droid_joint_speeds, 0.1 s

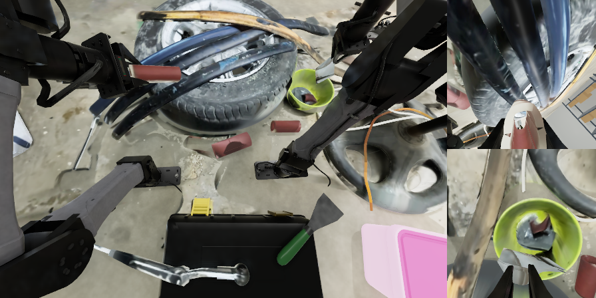R joints -25 108 108 -78 9 64, 348 -430 196, 10 -22 -97, -99 0 -10, 17. L joints 0 52 69 -70 22 -99, 215 181 277, 54 -37 -75, 83 14 53, 36. Camera -77 6 568, 30 -6 -95, -7 -100 4

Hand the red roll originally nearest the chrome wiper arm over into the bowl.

[0.06, 0.04, -0.39, 0.19, -0.09, 0.39, 1.00, -0.89, 0.05, -0.11, 0.49, -0.40, -0.38, 0.62]
